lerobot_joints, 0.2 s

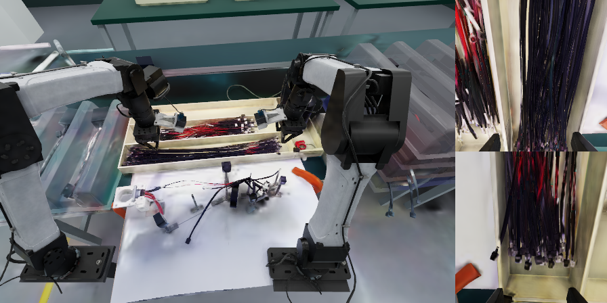R joints 0 115 94 -71 -7 -98, 375 -290 99, -4 12 -99, 99 14 -2, 53. L joints -27 117 98 -71 0 56, 348 134 103, 0 1 -100, -99 -12 0, 60. Camera -65 -108 607, 59 0 -81, 0 -100 0
{"right_j1.pos": 0.1, "right_j2.pos": 115.5, "right_j3.pos": 94.1, "right_j4.pos": -70.8, "right_j5.pos": -7.0, "right_j6.pos": -98.5, "right_grip.pos": 56, "left_j1.pos": -27.0, "left_j2.pos": 117.4, "left_j3.pos": 97.7, "left_j4.pos": -71.0, "left_j5.pos": -0.2, "left_j6.pos": 55.9, "left_grip.pos": 64}

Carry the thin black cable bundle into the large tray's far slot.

{"right_j1.pos": 5.9, "right_j2.pos": 113.6, "right_j3.pos": 94.0, "right_j4.pos": -70.1, "right_j5.pos": -4.1, "right_j6.pos": -90.9, "right_grip.pos": 60, "left_j1.pos": -27.0, "left_j2.pos": 117.4, "left_j3.pos": 97.7, "left_j4.pos": -71.0, "left_j5.pos": -0.2, "left_j6.pos": 55.9, "left_grip.pos": 63}
